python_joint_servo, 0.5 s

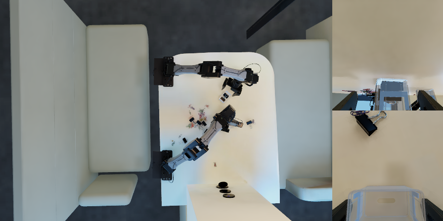R joints 45 130 98 -40 30 56, 410 -19 28, 54 -17 -83, -28 -96 1, 92. L joints -6 139 114 -81 31 -62, 395 182 29, -29 -48 -83, 87 -49 -1, 80. Camera -43 46 2005, 2 0 -100, 100 1 2
right.servo_j([0.783, 2.273, 1.712, -0.701, 0.519, 0.978])
right.gripper.move(0.092)
left.servo_j([-0.107, 2.422, 1.987, -1.408, 0.533, -1.088])
left.gripper.move(0.080)

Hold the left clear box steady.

right.servo_j([0.783, 2.273, 1.716, -0.702, 0.519, 0.978])
right.gripper.move(0.063)
left.gripper.move(0.044)
